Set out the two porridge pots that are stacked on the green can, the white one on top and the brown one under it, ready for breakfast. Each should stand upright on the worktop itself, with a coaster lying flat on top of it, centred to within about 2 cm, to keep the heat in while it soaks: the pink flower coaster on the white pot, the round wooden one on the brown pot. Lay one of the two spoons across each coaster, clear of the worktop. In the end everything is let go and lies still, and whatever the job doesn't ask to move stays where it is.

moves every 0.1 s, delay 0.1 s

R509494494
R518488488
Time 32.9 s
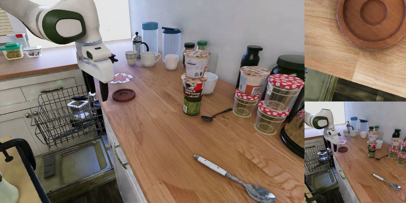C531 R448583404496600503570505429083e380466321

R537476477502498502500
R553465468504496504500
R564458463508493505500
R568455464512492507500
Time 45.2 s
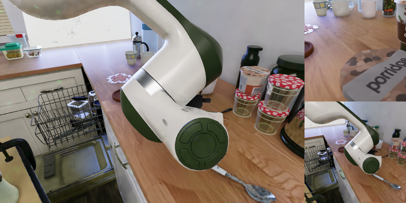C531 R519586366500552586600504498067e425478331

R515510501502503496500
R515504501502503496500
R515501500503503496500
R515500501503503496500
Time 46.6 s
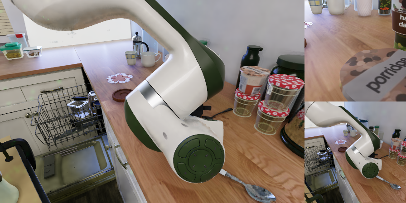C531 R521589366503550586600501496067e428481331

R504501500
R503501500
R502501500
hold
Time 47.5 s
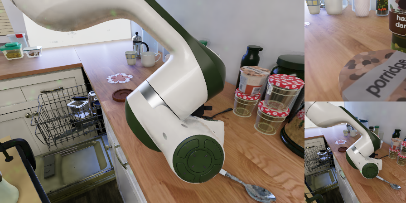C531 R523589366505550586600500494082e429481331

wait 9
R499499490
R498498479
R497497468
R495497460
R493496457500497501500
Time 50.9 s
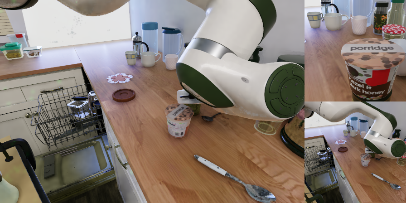C531 R543569376496550587600499506083e437487333

R497495499
R497495500
R497495500
R497495500
R497495500
R497495500
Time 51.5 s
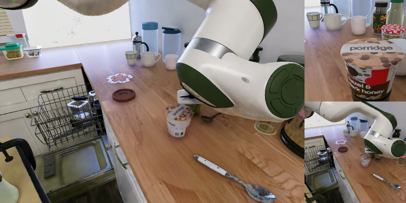C531 R543569375496550587600499505083e436487332

R497496500
R496498500
R496501500
R497502500
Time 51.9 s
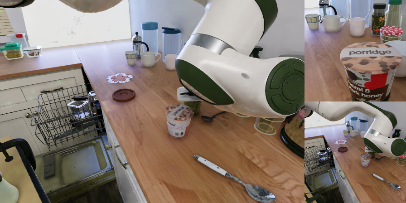C531 R543568375497550587600500504083e436487332

R498503500
R498503500
R499502500
R499502501
R499502501
R499502501
R499502500
R499502500
R497507511
R494513522
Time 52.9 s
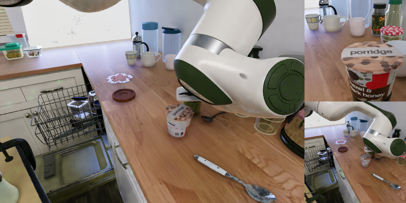C531 R542568375497550587600500504083e435486333

R493514536
R493513542
R495509536
R496504530
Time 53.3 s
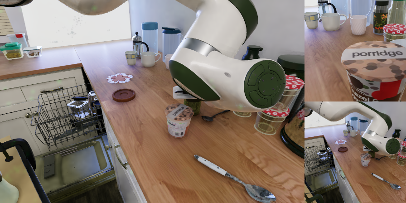C531 R541571385497551586600500504083e435486335

R498501523
R499499519
R500499515
R500499514
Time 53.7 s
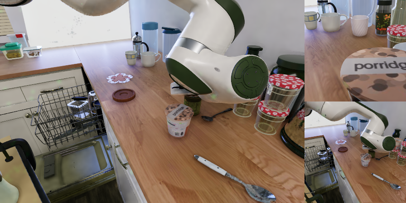C531 R540572392496551586600500504083e434486338

R500500513
R500500512
R500500512
R500500512
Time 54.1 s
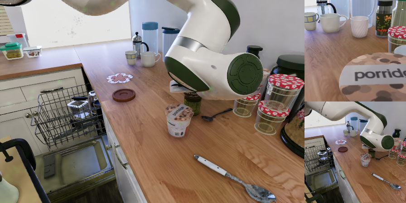C531 R540572395497551586600500504083e434486339

R500500512
R500499510
R501499507
R501499504
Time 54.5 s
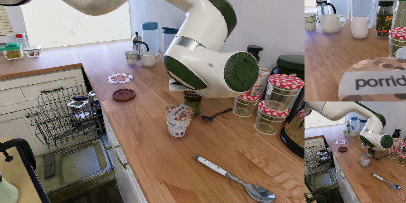C531 R540572398497551586600500504083e434486339

R501499503
R501499502
R501499502
R501500502
R501500502
R501500502
hold
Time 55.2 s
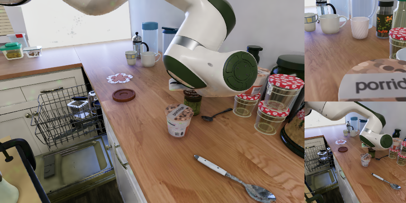C531 R540572399497551586600500504083e434486340

hold
R501500500501499500495
R501500499501499500495
R501500499500499500490
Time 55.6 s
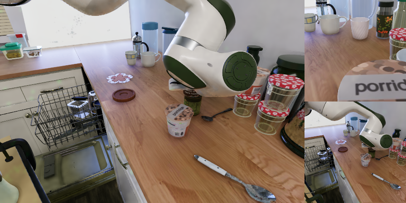C531 R540572399497550586600500504080e434486339

R501500499500499500490
R501500499500499500490
R501500499500499500490
R501500499500499500495
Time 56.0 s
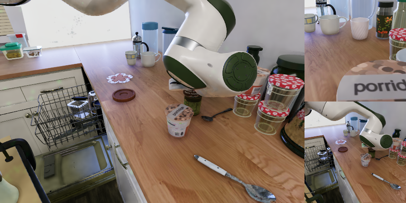C531 R540572399497550586600500504074e434486339

R501500499500499500495
R501500499500499500495
R501500500500499500505
hold
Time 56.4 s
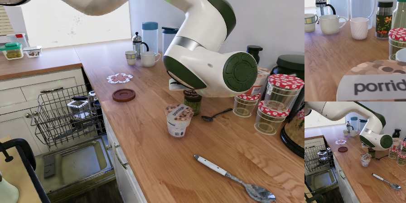C531 R540572399497550587600500504074e434486339

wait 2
R500490501
R500480501
R495474506
R488472510
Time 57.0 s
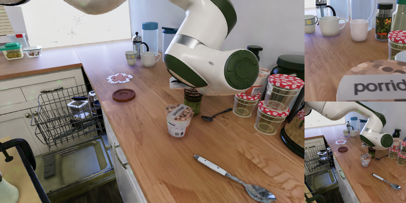C531 R540570399497549587600500504074e433486339

R470479525501501500500
R455488539501502500500
R442505552501504500500
R435515559501505500500
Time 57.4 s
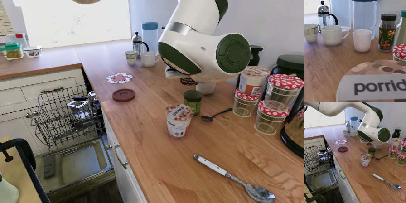C531 R536563407497548588600499504074e429483339

R433526559500506500500
R435533555499506499500
R440539549498505499500
R444543546497505499500
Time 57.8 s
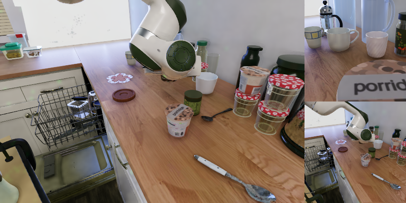C531 R520569426500546589600500500074e421478342

R454542536496504499500
R463541528496503499500
R479536514497502499500
R491533504498501498500
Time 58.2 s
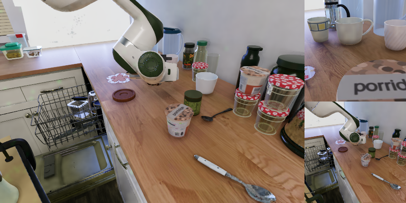C531 R503581442502549587600502496074e418478347

R500531497498501498500
R503529495499501497500
R503521496499501497500
R503513497
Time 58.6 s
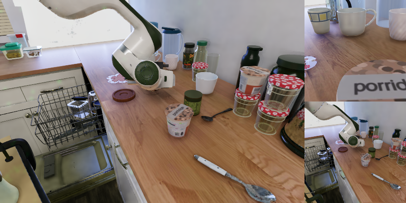C531 R502589443503549587600502496074e419480350

R503507498
R503504498
R503503498
R503503498
R503503498
R503503498
R503503498
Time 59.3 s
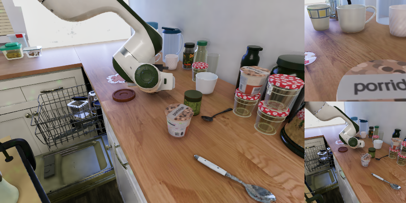C531 R502591443503550587600502496074e420481350

R503503498
R502504498
R501504499
R500504499
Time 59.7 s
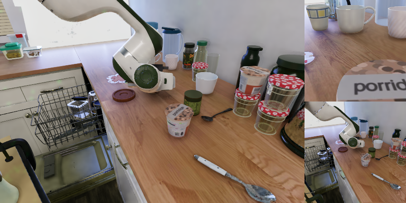C531 R502590443504549587600500495074e420481350

R500504499
R500504499
R500504499
R500504499
R500503499
R500502500
hold
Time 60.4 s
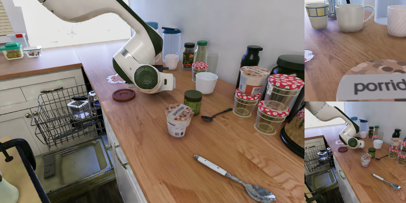C531 R502591442504550587600500495074e420481351

hold
R499500501500500500514
R499500501500500500511
R499500501500500500507
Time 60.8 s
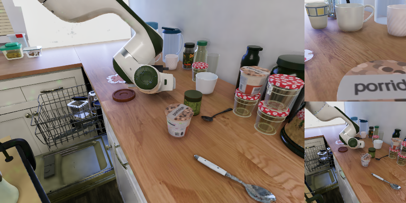C531 R503591442504550587600500495079e420481351

hold
hold
hold
hold
hold
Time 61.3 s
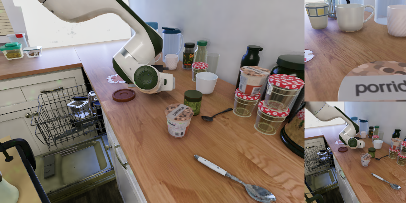C531 R502591442504550587600500495083e420481351

hold
hold
R500499489
R499499478
R497498466
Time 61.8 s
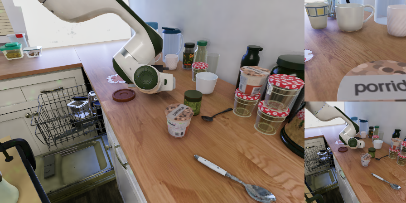C531 R503591442505550587600500495083e420481351

R494496458
R490491457
R488486459501498501500
R483474463496499504495
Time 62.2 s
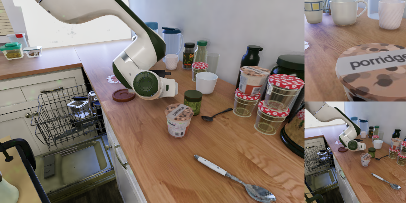C531 R505593432507550586600499492083e420480348

R479463467492500507495
R470452470484501511490
R465446470477503512490
R459450473471502511490
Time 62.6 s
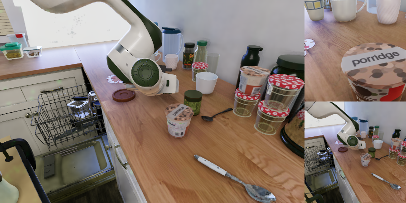C531 R503586423504559580599505491073e414475342

R456456476468501508490
R453469479465499505491
R454480480463497501495
R455491482462494496500
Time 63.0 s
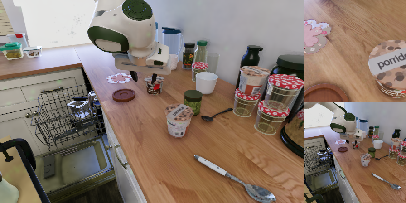C531 R492573418498583556599510489060e400468333

R454497484462491492500
R453503486464488488500
R454506486466486485500
R461508488474487485500
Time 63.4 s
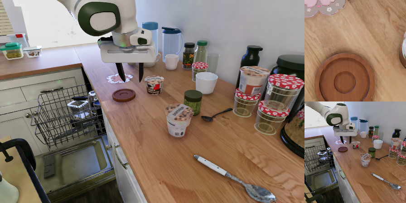C531 R481573416500597526600501496059e394467331

R468509488481489486500
R481505486488493490500
R492500484492497493500
R500496485495500495500
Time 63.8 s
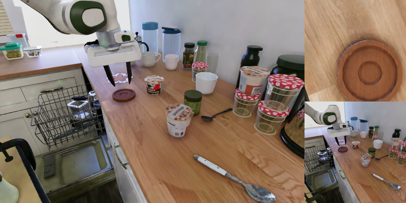C531 R469577417510599505599490512059e391467331

R503494486497501496500
R503494486497501496500
R503494486497501496500
R503494486497501496500
R503494486497501496500
R503494486497501496500
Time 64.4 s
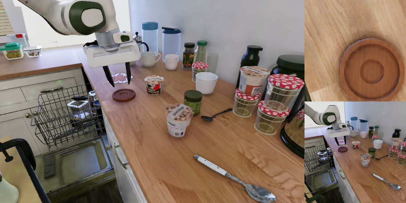C531 R469577417510599504599489513059e391467331

R501495488497502497500
R499496491498502498500
R498498495
R498500497
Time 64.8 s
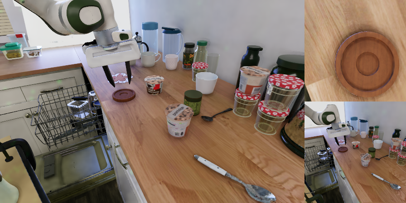C531 R470576414513599503598486512059e389466329

R499501498
R499501499
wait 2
R494506508
R488510516
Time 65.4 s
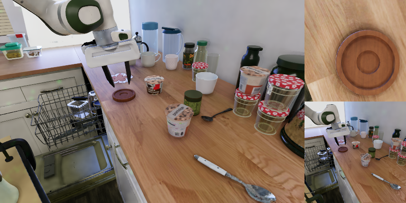C531 R470576414514599502598486512059e388466329

R483519526
R481525531
R486525529
R492528527
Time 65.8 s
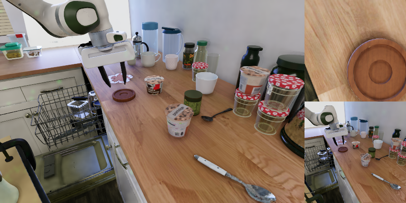C531 R464578418514599501598486511059e389466331

R497528523
R499526520
R499524519
R499520517
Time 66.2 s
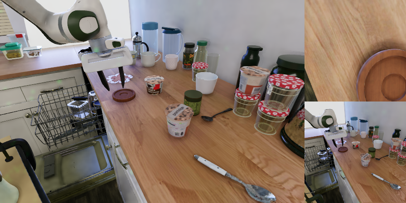C531 R462585422514599500598486512059e392467335

R500517515
R502516513
R502515512
R502516511
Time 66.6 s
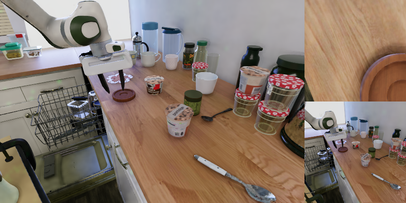C531 R461588423514599500598486512059e394468337

R502517510
R502515510
R502513509
R502510509
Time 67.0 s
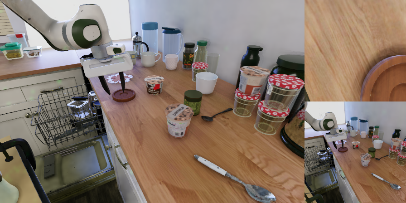C531 R461590424514599500598486512059e395468338

R502508508
R502507508
R502507508
R502507508
R502507508
R502507507
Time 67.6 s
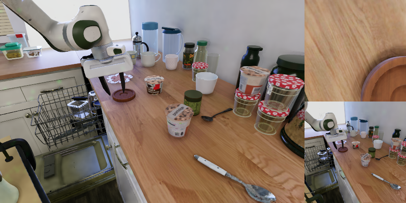C531 R461591424514599501598486512059e395468339

R501506505
R502503504
R502500502
R503498502
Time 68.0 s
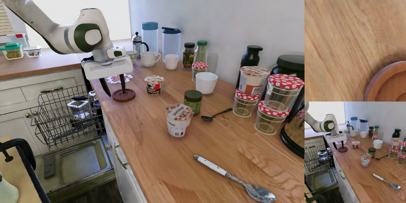C531 R461593425513599502598487512059e397469340

R503497502
R503496502
R503496502
R503497502
R503497502
R503497502
R503497502
R503497502
R502497502
R502497501
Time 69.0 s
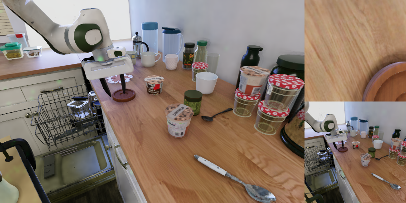C531 R461593426514599502598486512059e397469340

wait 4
R499501499
R499504499
R500507499
R500509499
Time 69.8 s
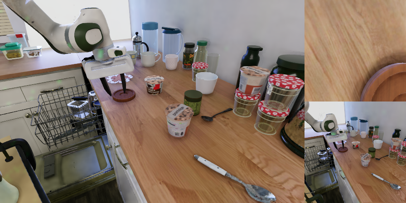C531 R462593426514599502598486512059e397469340

R500510500
R501509501
R501508502
R501507502
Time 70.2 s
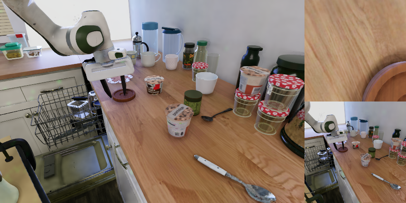C531 R462595426513599501598487512059e398469341

R501509501501500500492
R501509501501500500492
R501508500500500500491
R500507500500500500495
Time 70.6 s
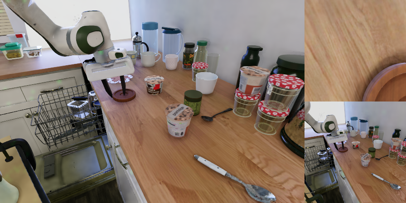C531 R462595426514599501598486512051e398469341

R500507500
R500507500
R500507500
R500507500
R500507500500500500492
R500508500500500500492
